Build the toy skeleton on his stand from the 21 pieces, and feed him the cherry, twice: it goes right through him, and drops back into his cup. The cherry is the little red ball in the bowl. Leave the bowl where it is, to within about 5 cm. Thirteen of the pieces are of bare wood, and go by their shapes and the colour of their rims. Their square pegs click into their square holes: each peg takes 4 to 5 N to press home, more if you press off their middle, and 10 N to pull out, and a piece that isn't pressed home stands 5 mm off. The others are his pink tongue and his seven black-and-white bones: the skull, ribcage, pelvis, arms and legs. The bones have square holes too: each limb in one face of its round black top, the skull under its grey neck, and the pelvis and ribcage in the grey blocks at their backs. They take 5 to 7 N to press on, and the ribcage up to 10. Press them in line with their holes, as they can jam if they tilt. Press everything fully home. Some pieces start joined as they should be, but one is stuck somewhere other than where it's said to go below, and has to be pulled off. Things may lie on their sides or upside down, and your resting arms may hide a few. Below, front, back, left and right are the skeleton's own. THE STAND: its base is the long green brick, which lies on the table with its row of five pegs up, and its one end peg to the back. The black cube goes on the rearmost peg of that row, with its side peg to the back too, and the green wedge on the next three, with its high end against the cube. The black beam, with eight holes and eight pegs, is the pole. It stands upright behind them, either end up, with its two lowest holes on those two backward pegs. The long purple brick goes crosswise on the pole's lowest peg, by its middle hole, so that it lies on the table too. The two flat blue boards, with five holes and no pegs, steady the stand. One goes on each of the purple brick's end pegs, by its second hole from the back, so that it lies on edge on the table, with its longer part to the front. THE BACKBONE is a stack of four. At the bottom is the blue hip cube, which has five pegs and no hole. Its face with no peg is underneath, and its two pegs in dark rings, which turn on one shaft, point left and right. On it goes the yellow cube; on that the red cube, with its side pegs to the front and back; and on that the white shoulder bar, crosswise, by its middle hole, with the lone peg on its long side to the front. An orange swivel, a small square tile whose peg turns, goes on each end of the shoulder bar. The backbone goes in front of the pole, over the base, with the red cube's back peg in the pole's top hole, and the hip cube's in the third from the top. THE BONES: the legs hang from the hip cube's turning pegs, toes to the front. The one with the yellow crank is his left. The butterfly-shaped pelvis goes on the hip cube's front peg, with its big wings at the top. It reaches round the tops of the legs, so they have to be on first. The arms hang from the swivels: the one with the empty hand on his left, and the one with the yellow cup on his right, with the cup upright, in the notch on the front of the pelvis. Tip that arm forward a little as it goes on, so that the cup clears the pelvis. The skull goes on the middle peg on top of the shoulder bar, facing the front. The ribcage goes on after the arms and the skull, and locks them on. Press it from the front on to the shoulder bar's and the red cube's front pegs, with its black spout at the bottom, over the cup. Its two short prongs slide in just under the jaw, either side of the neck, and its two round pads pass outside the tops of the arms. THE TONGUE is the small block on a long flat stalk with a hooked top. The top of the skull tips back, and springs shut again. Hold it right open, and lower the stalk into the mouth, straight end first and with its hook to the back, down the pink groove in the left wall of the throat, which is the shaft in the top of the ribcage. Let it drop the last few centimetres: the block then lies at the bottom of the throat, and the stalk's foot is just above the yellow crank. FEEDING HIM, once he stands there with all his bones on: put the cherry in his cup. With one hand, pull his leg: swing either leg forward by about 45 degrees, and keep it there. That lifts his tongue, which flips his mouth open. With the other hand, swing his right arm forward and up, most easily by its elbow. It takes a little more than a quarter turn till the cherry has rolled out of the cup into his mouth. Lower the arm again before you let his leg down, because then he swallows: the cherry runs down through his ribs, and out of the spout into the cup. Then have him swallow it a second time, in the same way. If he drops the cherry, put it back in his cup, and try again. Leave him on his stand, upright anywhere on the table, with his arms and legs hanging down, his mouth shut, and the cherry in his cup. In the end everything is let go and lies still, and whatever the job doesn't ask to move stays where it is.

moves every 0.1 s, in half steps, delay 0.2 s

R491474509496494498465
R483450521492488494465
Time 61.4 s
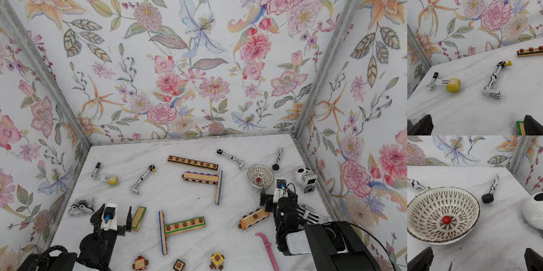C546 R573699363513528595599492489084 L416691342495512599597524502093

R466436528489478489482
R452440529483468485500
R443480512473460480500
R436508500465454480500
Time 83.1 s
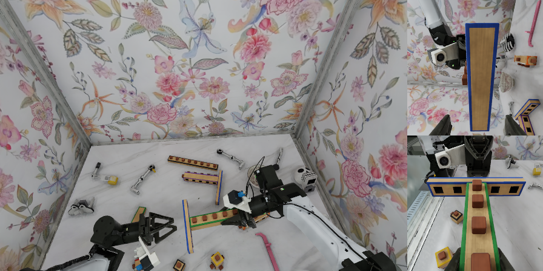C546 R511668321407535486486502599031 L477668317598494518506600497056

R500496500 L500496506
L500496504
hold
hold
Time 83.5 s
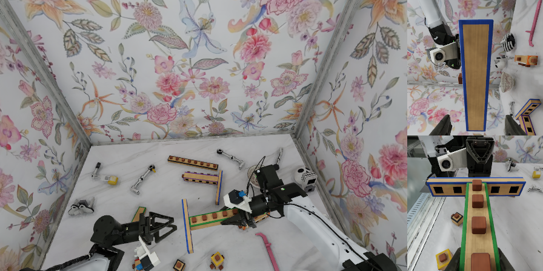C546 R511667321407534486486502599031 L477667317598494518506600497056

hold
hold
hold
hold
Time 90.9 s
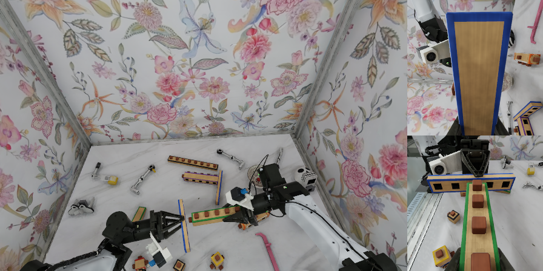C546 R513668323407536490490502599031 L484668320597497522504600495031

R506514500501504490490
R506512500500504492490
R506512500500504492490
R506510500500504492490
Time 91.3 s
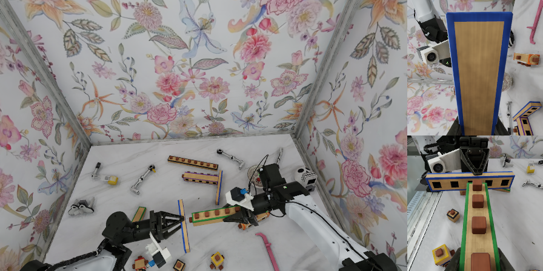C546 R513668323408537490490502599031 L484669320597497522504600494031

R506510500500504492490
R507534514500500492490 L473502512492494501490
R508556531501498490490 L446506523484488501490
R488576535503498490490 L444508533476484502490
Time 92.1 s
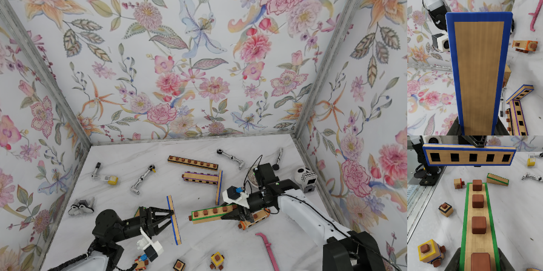C546 R509679329409539487487501599031 L473670326594501534505598481031

R445572511504502494490 L479498545474482500490
R441568508504504496490 L477498547472480500490
R437564506506504498490 L473500550470476500490
R444556503504504498490 L475500547474478500490
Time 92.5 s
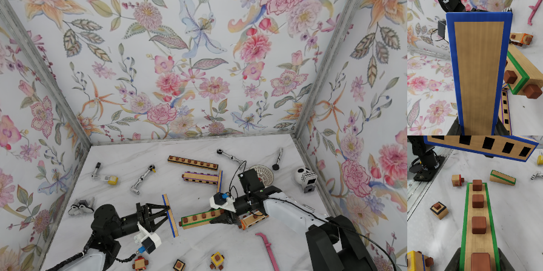C546 R501687329409539485484501599031 L470672330592506540507595469031

R440554494504506500490 L471500546472476500490
R436550492504506504490 L469502546470476500490
R446544491504506504490 L473498542476478501490
R449540489504508506490 L473498540476478501490
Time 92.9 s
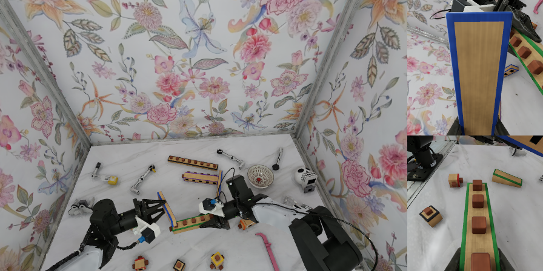C546 R491695327409537483482501598031 L465673336586513549511589457031

R453532489506508506490 L474498536478480501490
R453530485505508508490 L472496536478480501490
R466524492504508506490 L480492529486484501490
R474520494504510506490 L480492527486484501490
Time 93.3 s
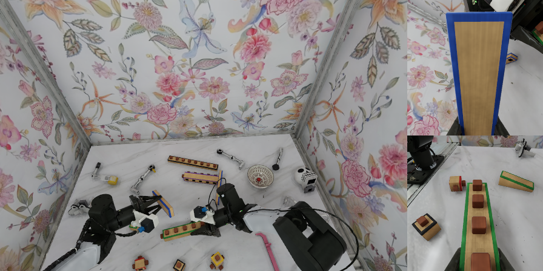C546 R483700322408534481480502598031 L460675341581520556516583447031

R478518497506510504490 L478492525486484501490
R479520491506508504490 L476490527486484499490
R483522491504506502490 L480488527488486499490
R488518495504508502490 L487488521492488501490
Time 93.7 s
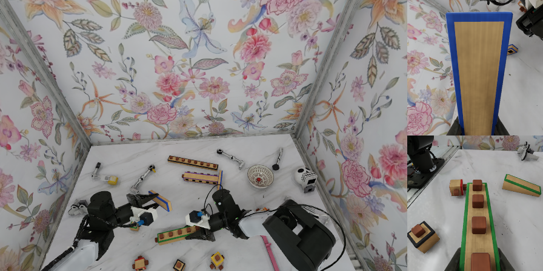C546 R479703320407531481480502598031 L457677343576526560521577440031

R492518500504508502490 L487486521494490502490
R492520498504508500490 L485486521494488502490
R492524498504508500490 L483486521492488501490
R494524496504508500490 L485484521494488502490
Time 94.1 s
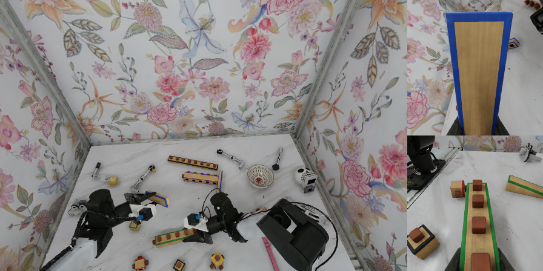C546 R478704319406529481480502598031 L454678345572531562524573436031

R496520498504508500490 L489482517498492502490
R498514500504508498490 L493480514
R498510502506508498490 L497478512
R500510502504506498490 L499476512
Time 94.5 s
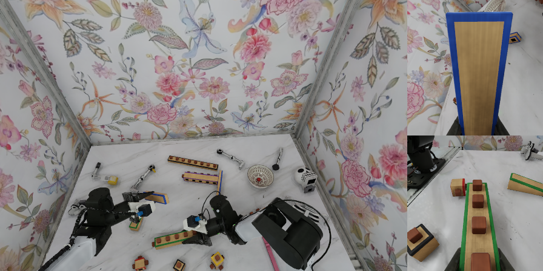C546 R477706319406529481481503598031 L453679346570534563526570434031

R500510500504506498490 L499474514508500500490
R500510500504506498490 L499474514508500500490
R500510500504506498490 L501474514508500500490
R500510500504506498490 L501474512508500500490
R500510500504506498490 L501474512508500500490
R500510500504506498490 L501474512508500500490
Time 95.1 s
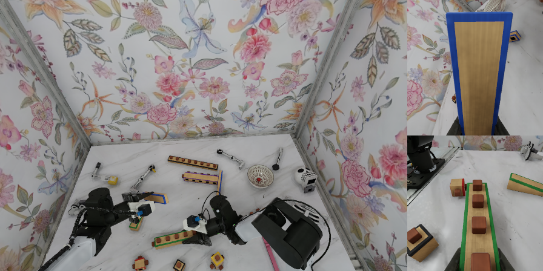C546 R477706319406529481481502598031 L452679346569534563527570433031

R500508502 L501474512508500500490
R500504504 L501474512508500500490
R500502504 L501474512508502500490
L501474512508502500490
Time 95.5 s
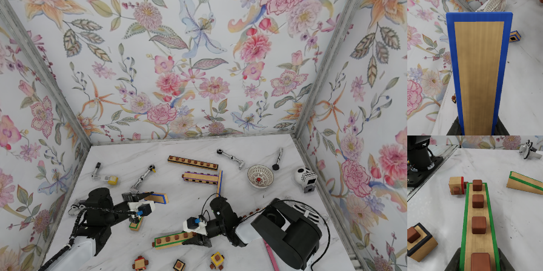C546 R477707319406530483483501598031 L452679346569534563527569433031

L501474512508502500490
L503474512508502500490
L503474512508502500490
L503480510508502502490
L502486506506502502490
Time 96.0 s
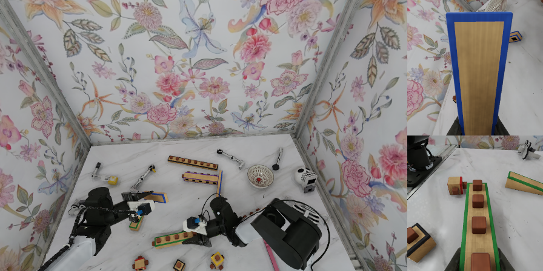C546 R477707319406530484483500599031 L452677346569533564527570434031

L502486506
L502486506
L502486506506502502490
L502486506506502502490
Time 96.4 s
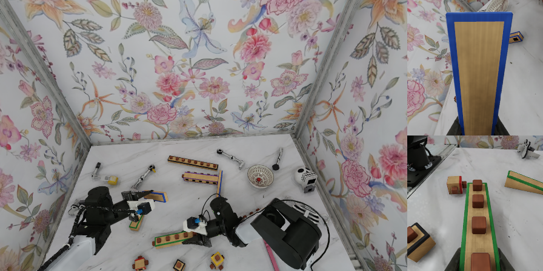C546 R477707319406530484484500599031 L452678346569534564527570434031

R498510498 L502484506506502502490
R498520496 L501484508506502500490
R498520498 L501484508508502500490
R498518498 L503484508508502502490
R498510502502498502490 L504484506508502502490
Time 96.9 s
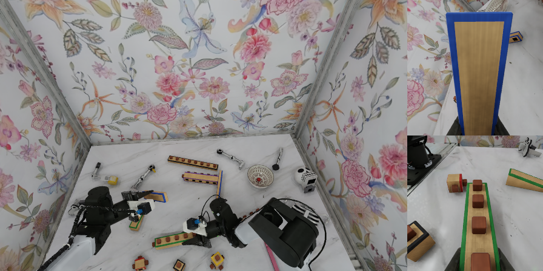C546 R477710318406531484483502599031 L452678346569534564527570434031

R498510502 L504484506508502500490
R498508502 L504484506508502500490
R498506502 L504484506508502502490
R498506502 L504484506508502502490
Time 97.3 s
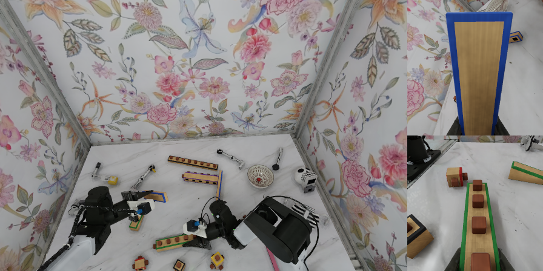C546 R477713318406531483483502599031 L452678346569534564527570434031

R498510502 L504484506508502500490
R498506502 L504484506508502500490
L504484506508502502490
L504484506508502502490
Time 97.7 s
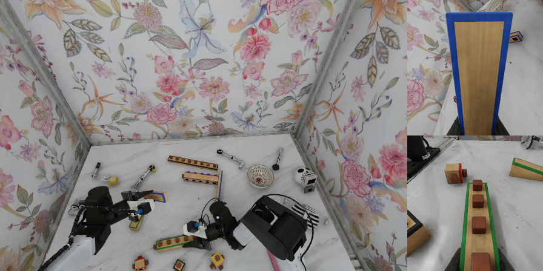C546 R477714318406530484483501599031 L452678346569534564527570434031

L504484506508502502490
L504484506508502500490
L504484506508502500490
L504486506508502500490
L504486506508502502490
L504484506508502500490
L504486506508502500490
L504484506508502500490
L504486506508502500490
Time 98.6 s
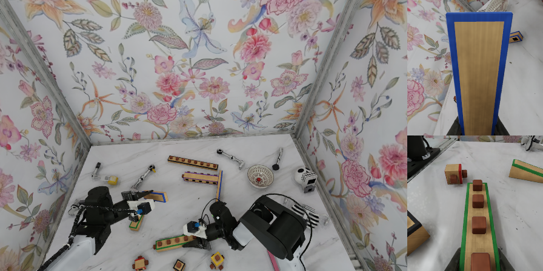C546 R477714318406530483483500598031 L452678346569534564527570434031

L504486506506502500490
L504486506508502500490
R500500500500500498516 L504486506508502500490
R500502500500500498516 L504486506508502500490
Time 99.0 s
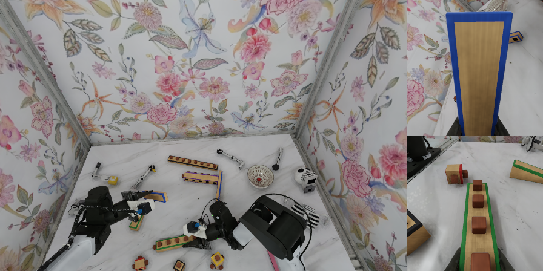C546 R477714318406529483482500598031 L452678346569534564527570434031

R500502500500500498514 L504484506508502500490
L504484506508502500490
R498496504 L502486506506502500490
R498496504 L504486506506502500490
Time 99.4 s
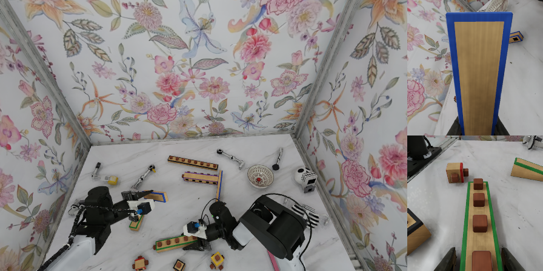C546 R477715318406530482482501598046 L452677346569534564527570434031

R526486508 L504486506506502502490
R551478511 L502490504
R573468513 L502490504
R583458511 L502494502
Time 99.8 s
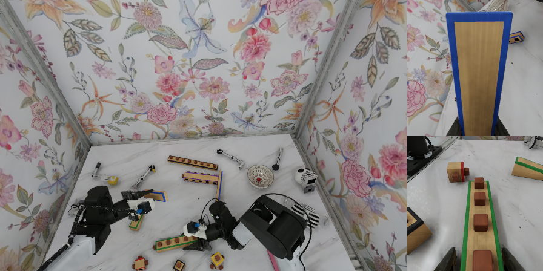C546 R479715319407531482482502598046 L452677347569533564527571435031

R582458503 L502494502
R580464495 L502494502
R570462508498498496523 L502494502
R559454522496500494523 L502494502
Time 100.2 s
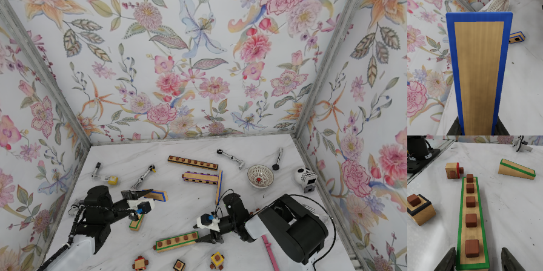C546 R491709324406530486485499599046 L452676347569533564527571435031

R537454544497504490512 L502494502
R520454559499506488500 L502496502
R514464561497508486500
R514474565495510484500
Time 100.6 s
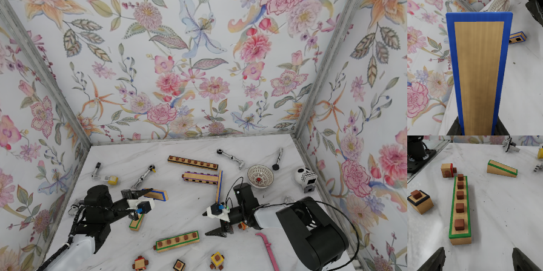C546 R498702333406532489488498599068 L452676347569532564526572436031

R516484571493512480500
R517494575494514476500
R519502575492516473500
R521504575492518471500
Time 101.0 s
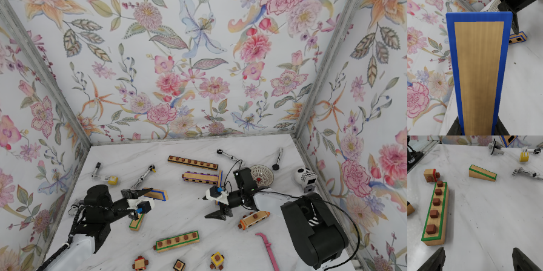C546 R498695346407537493492498600068 L452675347569532565526572436031

R521504577492518471500
R523508580492518471500
R525512582494518470500
R529514580494518470500
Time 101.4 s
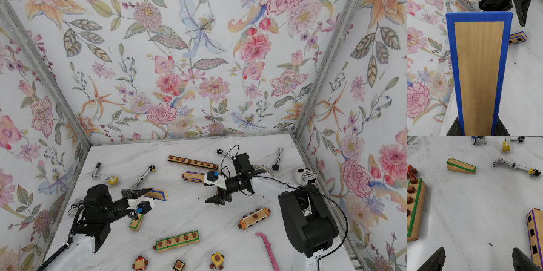C546 R499693363412547500500499600068 L452675348569532565526572436031

R529522580492518469500
R527526574492518469500
R526530566494518472500
R525528546494514474500
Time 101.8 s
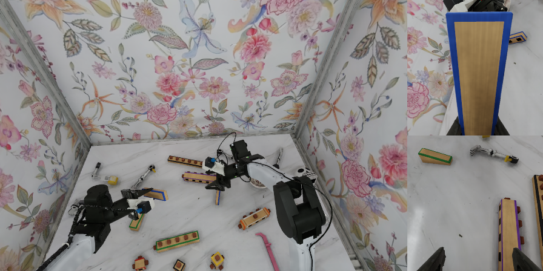C546 R501694376417555506506499600068 L452675347569532564526572436031

R520530535493512478500
R516530529495512482500
R514530525495510484500
R513526521497510486500
